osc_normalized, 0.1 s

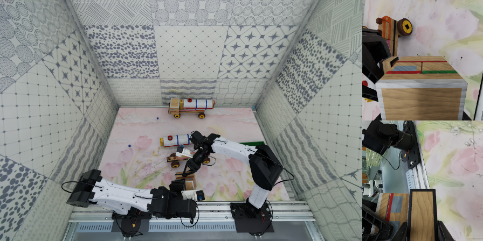R 154 33 130, -52 64 -56, 60 -20 -77, 31. L 82 38 138, 61 -37 -70, -78 -16 -60, 63. Camera -112 59 894, 63 -1 -78, -1 -100 0

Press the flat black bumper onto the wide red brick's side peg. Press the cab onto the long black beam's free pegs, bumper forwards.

[-0.041, -0.025, -0.033, -0.046, 0.035, 0.008, 1.00, 0.044, 0.007, 0.038, -0.015, -0.057, 0.029, 0.49]
